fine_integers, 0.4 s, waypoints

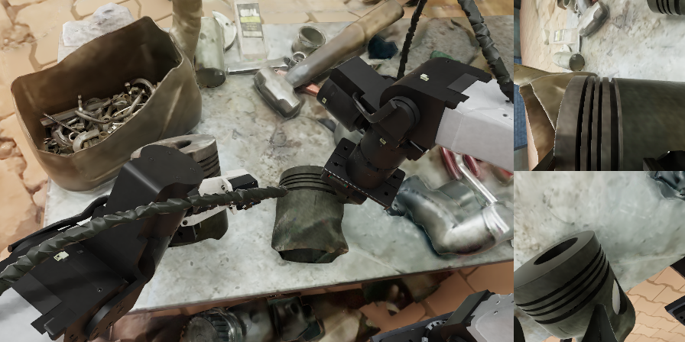R 243 -203 121, -1 -1 -100, -73 -68 1, 0. L 300 42 175, 71 -35 -61, -67 -10 -73, 60. Camera 62 63 634, 43 -24 -87, -26 -96 14
24284,-20281,12083,28709,-12494,-33,0,29965,4236,17478,-17563,18719,-11842,5983

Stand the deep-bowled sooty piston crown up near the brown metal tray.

24284,-20281,12083,28709,-12494,-33,0,31345,1915,21462,-16339,18153,-13941,2027
